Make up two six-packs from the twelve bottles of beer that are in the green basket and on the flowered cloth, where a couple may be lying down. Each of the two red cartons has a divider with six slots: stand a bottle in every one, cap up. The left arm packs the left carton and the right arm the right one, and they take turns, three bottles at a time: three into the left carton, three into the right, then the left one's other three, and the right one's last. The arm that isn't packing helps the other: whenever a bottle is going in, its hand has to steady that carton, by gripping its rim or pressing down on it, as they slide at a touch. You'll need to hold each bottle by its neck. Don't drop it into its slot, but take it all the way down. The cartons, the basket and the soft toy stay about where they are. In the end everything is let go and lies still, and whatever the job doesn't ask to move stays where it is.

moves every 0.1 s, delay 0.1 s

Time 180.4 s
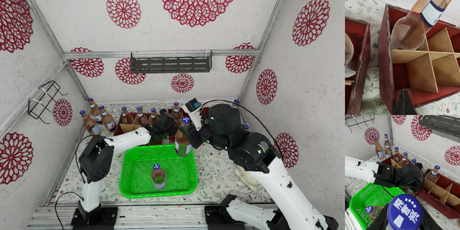C548 R510617340440547565573499568037 L500690392532568566592462494000

R513492541504509502490 L495515493495501505500
R515491546504510501490 L495516493495501505500
R515488543505509502490 L495516493495501505500
R513484541506508503490 L495516493495501505500
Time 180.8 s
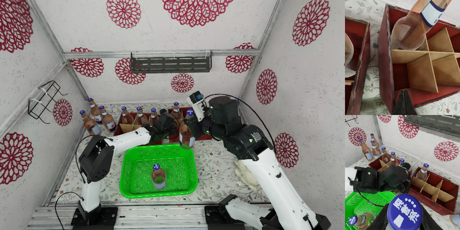C548 R516620353450549571581499558037 L500690392532568566592462494000

R512479539507507504490 L495516493495501505500
R510476539508507504490 L495516493495501505500
R507476541509506504490 L495515493495501505500
R505478543508506503490 L495516493495501505500
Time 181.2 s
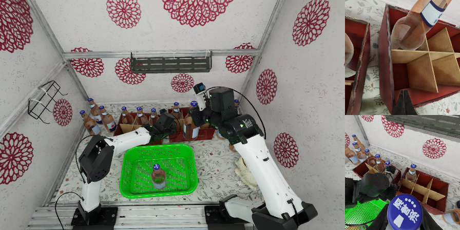C548 R521621367458550576587499549037 L500690392532568566592462494000

R504480543508506503490 L495516493495501505500
R503482544508506502490 L495516493495501505500
R504483543508507502490 L495516493495501505500
R504482542508507502490 L495516493495501505500
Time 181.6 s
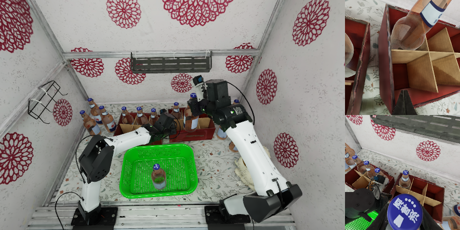C548 R521623381463550578590499544037 L500690392532568566592462494000

R506482542508507503490 L495516493495501505500
R507482543508507503490 L495516493495501505500
R508482541508507503490 L495516493495501505500
R507485541507508502490 L494516493495501505500
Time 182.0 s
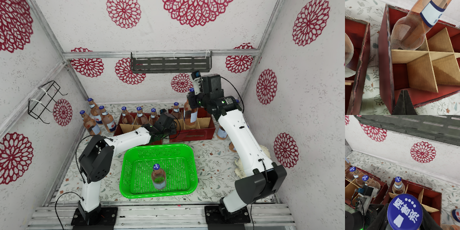C548 R522627395468551580592498538037 L500690392532568566592462494000

R507488541506508502490 L495516493495501505500
R507489539505507502490 L495516493495501505500
R508490539505507503490 L495516493495501505500
R508490539505508502490 L495516493495501505500
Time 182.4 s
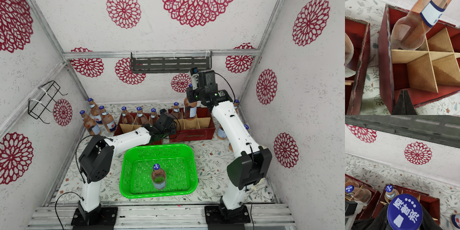C548 R523632408473553581594497533037 L500690392532568566592462494000

R508489537505507502490 L495516493495501505500
R506483525506506502490 L495516493495501505500
R506483519506505503490 L495516493495501505500
R506482515506504503490 L495516493495501505500
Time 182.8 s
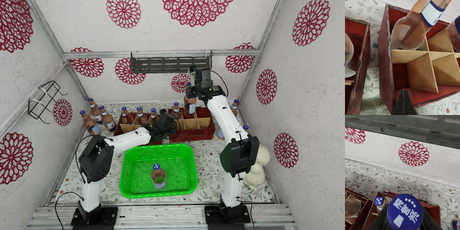C548 R524638420477554581596497529037 L500690392532568566592462494000

R505482516507504503490 L495516493495501505500
R506482516507504502490 L495516493495501505500
R505481511507504502490 L495516493495501505500
R505481507507503502490 L495516493495501505500
